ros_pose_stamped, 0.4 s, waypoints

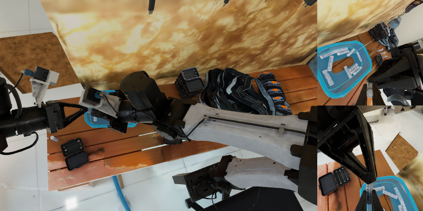R 284 7 131, 38 76 -53, 91 -42 4, 9. L 297 38 145, 14 -91 -40, -53 -41 74, 9. Camera 89 -30 615, 32 -26 -91, -32 -93 16
right_pose: {position: {x: 0.2839, y: 0.0070, z: 0.1312}, orientation: {x: -0.730, y: -0.480, z: -0.420, w: 0.246}}
right_gripper: {position: 0.0095}
left_pose: {position: {x: 0.2966, y: 0.0384, z: 0.1455}, orientation: {x: 0.813, y: -0.197, z: 0.207, w: 0.507}}
left_gripper: {position: 0.0094}

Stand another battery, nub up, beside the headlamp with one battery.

right_pose: {position: {x: 0.2831, y: -0.0035, z: 0.1313}, orientation: {x: -0.736, y: -0.481, z: -0.412, w: 0.239}}
right_gripper: {position: 0.0247}
left_pose: {position: {x: 0.2953, y: 0.0458, z: 0.1558}, orientation: {x: 0.810, y: -0.200, z: 0.208, w: 0.511}}
left_gripper: {position: 0.0047}
